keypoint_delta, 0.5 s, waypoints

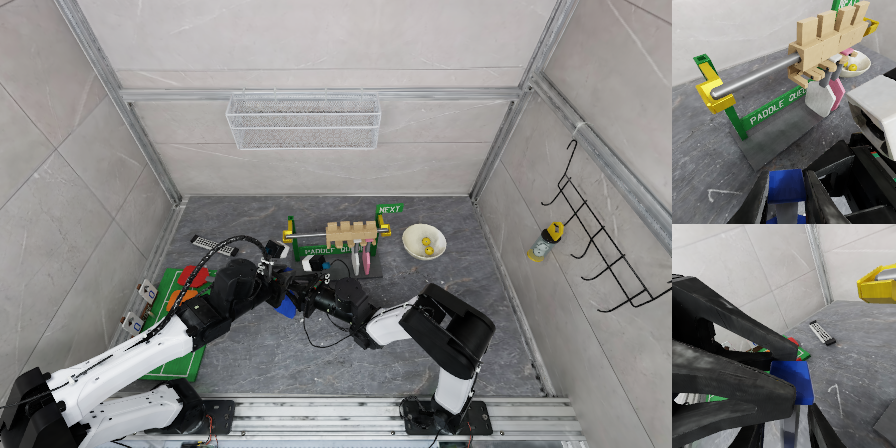R -122 721 401, -89 5 44, 43 37 82, 32. L -123 678 411, 51 46 73, 82 0 -57, 26. Camera 890, 0 77 64, 100 0 0

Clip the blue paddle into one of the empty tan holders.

R495506498503508508501504500 L501501500478499516520499486
